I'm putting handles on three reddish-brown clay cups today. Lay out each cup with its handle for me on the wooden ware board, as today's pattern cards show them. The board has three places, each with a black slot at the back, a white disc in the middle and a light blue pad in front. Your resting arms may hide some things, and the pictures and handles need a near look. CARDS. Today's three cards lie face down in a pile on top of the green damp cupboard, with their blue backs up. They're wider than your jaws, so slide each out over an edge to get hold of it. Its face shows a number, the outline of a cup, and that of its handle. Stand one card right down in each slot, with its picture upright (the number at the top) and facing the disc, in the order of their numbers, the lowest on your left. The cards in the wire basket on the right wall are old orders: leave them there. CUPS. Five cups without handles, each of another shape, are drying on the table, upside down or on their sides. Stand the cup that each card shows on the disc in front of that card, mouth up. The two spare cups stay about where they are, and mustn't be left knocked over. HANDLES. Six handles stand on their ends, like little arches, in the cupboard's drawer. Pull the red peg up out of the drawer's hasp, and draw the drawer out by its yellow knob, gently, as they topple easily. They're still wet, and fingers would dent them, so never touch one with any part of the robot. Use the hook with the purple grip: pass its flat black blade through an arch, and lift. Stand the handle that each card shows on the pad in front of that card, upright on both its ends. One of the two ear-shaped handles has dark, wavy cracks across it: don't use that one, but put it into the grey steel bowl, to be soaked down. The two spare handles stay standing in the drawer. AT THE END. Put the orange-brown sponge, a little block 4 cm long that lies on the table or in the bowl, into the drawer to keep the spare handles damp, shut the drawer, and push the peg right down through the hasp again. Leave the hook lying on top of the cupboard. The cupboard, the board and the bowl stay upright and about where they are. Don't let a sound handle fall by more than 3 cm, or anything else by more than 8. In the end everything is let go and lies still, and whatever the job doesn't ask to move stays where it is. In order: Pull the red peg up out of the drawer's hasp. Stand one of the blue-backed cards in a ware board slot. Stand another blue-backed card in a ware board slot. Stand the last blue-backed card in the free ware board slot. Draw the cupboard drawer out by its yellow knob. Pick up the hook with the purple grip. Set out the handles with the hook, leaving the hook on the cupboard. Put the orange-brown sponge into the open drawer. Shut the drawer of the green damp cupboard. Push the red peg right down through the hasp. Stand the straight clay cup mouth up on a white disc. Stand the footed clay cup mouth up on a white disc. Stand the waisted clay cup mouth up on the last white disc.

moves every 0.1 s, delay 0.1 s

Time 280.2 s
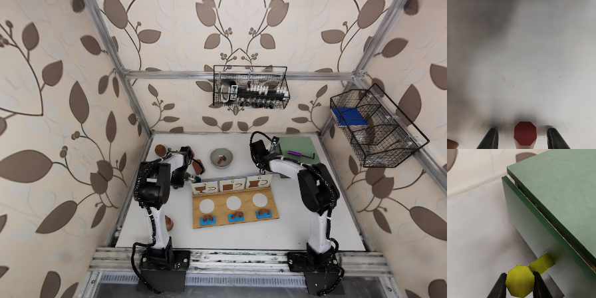C551 R568706402545558568583500444023 L437728369466594501498501400044

R508496502
R509498502500500500500
R510499502
R507499502
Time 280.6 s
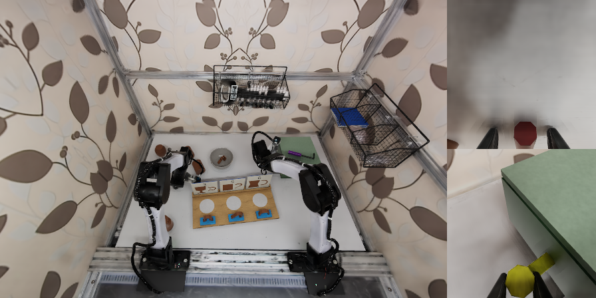C551 R570706402546558568583500444023 L437728369466594501498501400044

R506499502
R505498502
R505499502
R505499502
R505499502
R505499502
R504499502
R504498502
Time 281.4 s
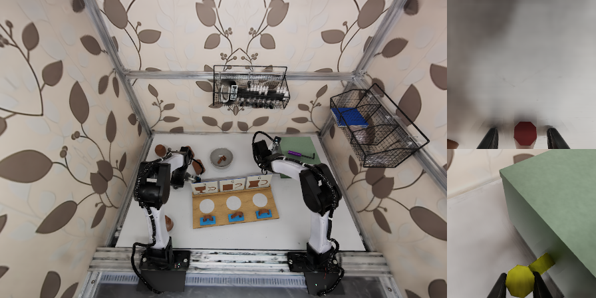C551 R570706402545558568583500445023 L437728369466594501498501400044

R504499502
R504499501500501500518 L500500499500500500495
R504499501500501500518 L500500499500500500495
R503498501500500500511 L500500500500500500490
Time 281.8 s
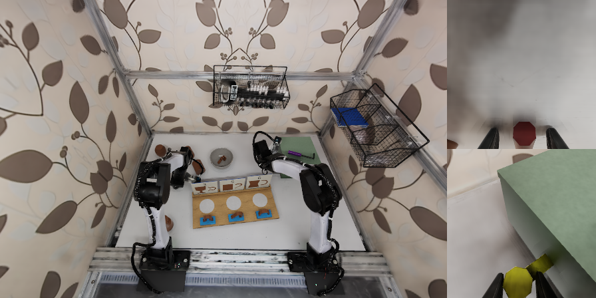C551 R572706402546558567583500444034 L437728369466594501498500400041

R494497500 L500500501501500500490
R494497500 L500500501501500500490
R495497500 L500500501501500500490
R497497500 L501500501501500500490
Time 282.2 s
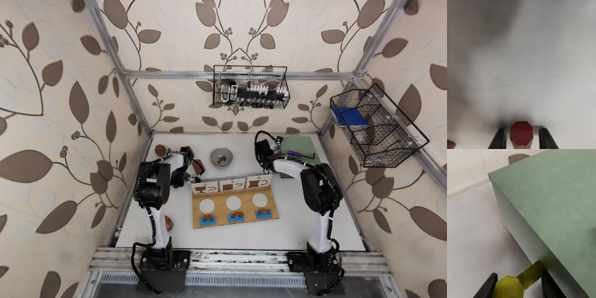C551 R573706402546558567582499443040 L437728368466594501498500400027

R497498500 L501500502501500500490
R497498500 L501500502501500499490
R497497500 L502500503501500499491
R498498500 L502500503501500499492
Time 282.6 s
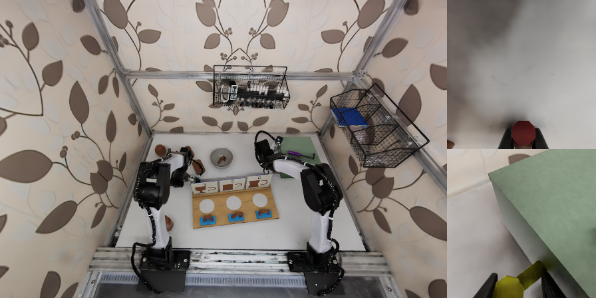C551 R573706402546558567582499443040 L437728368465594501498500400016

R498498501 L502500503501500499495
R498498501 L502500503501500499495
R494487495501501500500 L512482502502499497505
R491477490501502499500 L522465500502498495500
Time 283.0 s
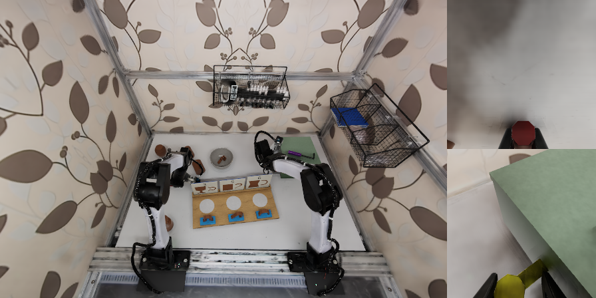C551 R573706402546558567583499444040 L437728368465594501498500400015

R489461484502501499500 L532447502504497491500
R492447482503500500500 L538432507506497490500
R506453480503496500500 L538433512509496488500
R517464480502493499500 L535444512508495487500
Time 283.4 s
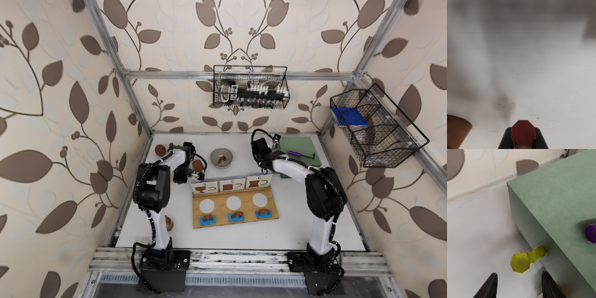C551 R568695397543558569585499447040 L445717370473596503499503400016

R523479480499489499500 L533455510507494486500
R517494487497489499500 L526465507505495488500
R517493488498488499500 L529467511506495488500
R516488485500486499500 L532469514506495487500
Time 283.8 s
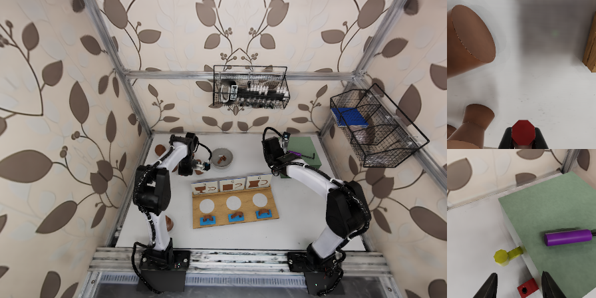C551 R574685390538557573589499455040 L454707373485599507504508400016

R518483480501484500500 L536468519507495486500
R520480477501484500500 L540468520507496484500
R519483476500483500500 L541471519506496484500
R517491473497482499500 L541471518506496483500
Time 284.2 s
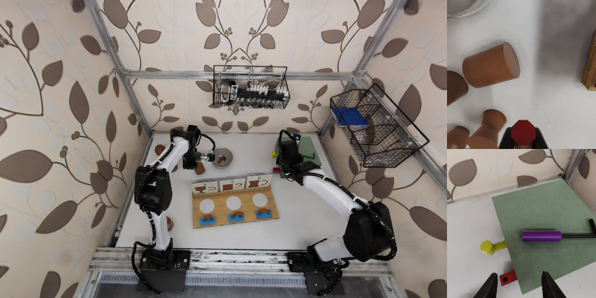C551 R581678381528556578594499466040 L464698379497599513510514401016

R510500483496485499500 L531477513505496487500
R509501482496484500500 L532477516506497487500
R510501480496482500500 L535477520508498485500
R515499473497481500500 L540473526510498483500
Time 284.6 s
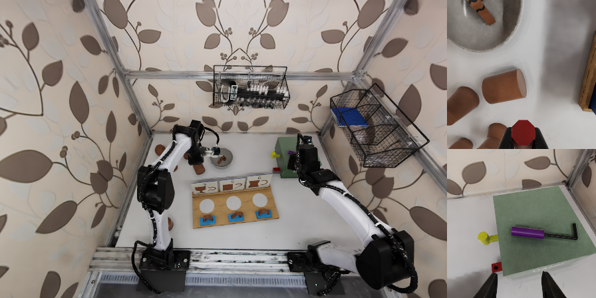C551 R587673373518556581598499479040 L472693382509598517515515402016

R516493471499479501500 L546471526511498481500
R514493471500478502500 L549471526511499480500
R512498471499477502500 L550471524510499479500
R514500476500481501500 L552472523509500477500
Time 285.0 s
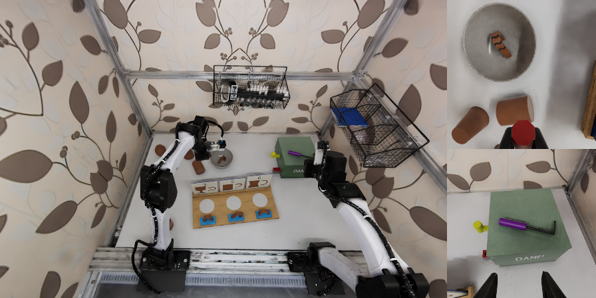C551 R597667362508553584600499491040 L483689387523595523519518404016

R516499480502484500500 L554471523509500476500
R517498485503487500500 L552471521509501477500
R507501493502489501500 L555474517507502476500
R496504500500490502500 L557477514505503475500
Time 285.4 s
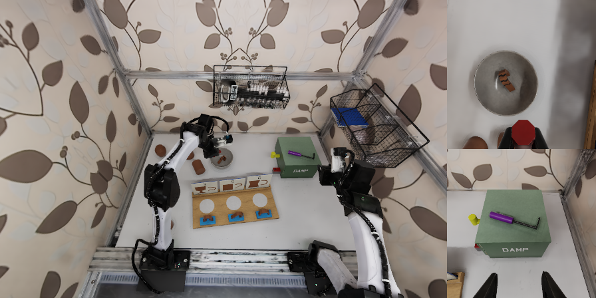C551 R607664354503550586600498498040 L496686390540588525523517404016

R489506504499491502500 L550480512505503478500
R492506505499493502500 L551479511505504477500
R494506505499495502500 L553476510505504476500
R495506505499496502500 L548478509505504478500
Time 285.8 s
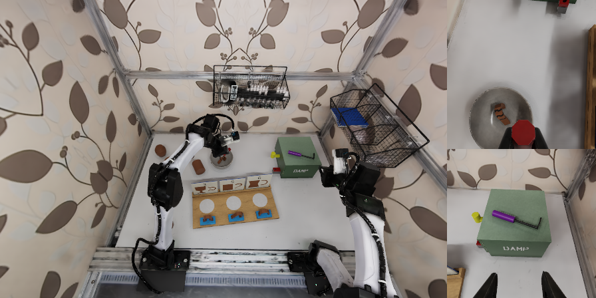C551 R606663353498550587600498503040 L509684392556579525524513404016

R497505505499497502500 L550483505504506477500
R499504504 L553485503504508476500
R500501503 L545485504504507478500
R501499502 L547488501504509478500
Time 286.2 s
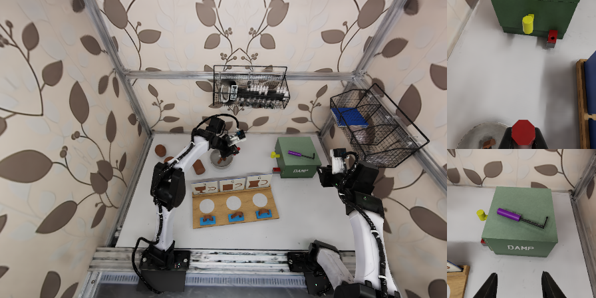C551 R605665354494551586600500507040 L521684391570569521522508403016

R502497502 L548491498504510476500
R502498501 L543490498505510479500
R502499501 L543496495504511479500
L544497493504512478500
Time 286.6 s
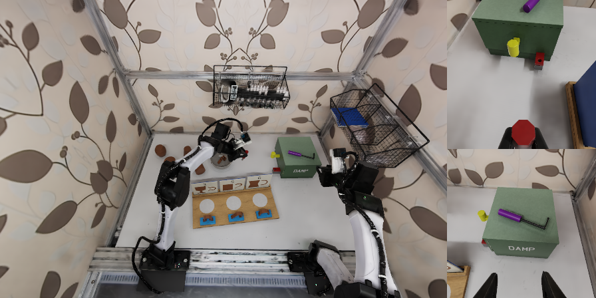C551 R605665354494551586600500507040 L532688389581557515517502401016

L540497492504511479500
L539502491504511480500
L537501492504510481500
L534499493505510482500
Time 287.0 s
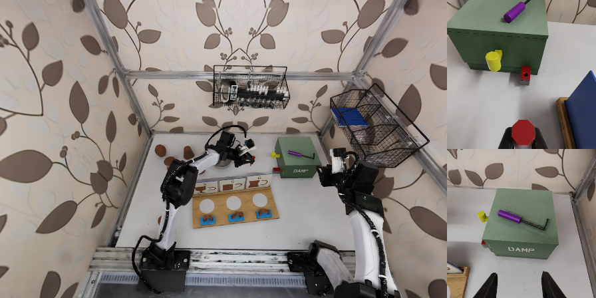C551 R605665355494550586600500507040 L541696385589546506509496400016

L530495495505508485500
L525492500506506488500
L521489504507503491500
L519489506507502493500
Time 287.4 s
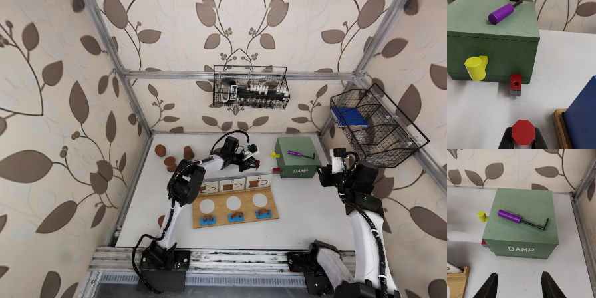C551 R605665355494550586600500507040 L548701383593538501503494400016

L517488508508501494500
L517486509508501495500
L517483511509500495500
L517482512509500495500
